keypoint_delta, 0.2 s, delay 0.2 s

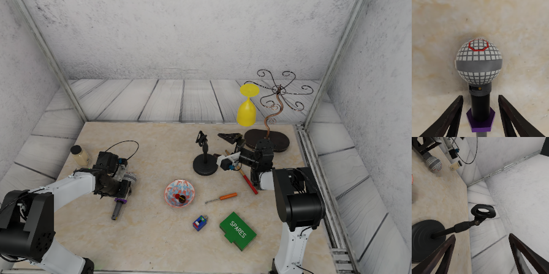R 46 703 572, -87 1 49, 18 -92 34, 90. L -341 853 461, 6 94 32, 99 -1 -17, 57. Camera 895, 0 75 66, 100 1 0

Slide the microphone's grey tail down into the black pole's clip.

R500500500499504499501496501 L500520500494500501502499498
